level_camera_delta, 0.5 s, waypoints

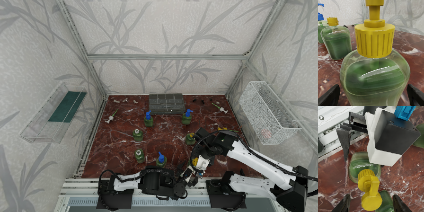R 202 734 225, -22 98 0, -88 -20 44, 54. L 189 848 214, 65 9 75, 75 -1 -66, 87. Camera 886, -1 77 64, 100 1 0

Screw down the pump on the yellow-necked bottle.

R497538501484502482501 L500504501500500502501
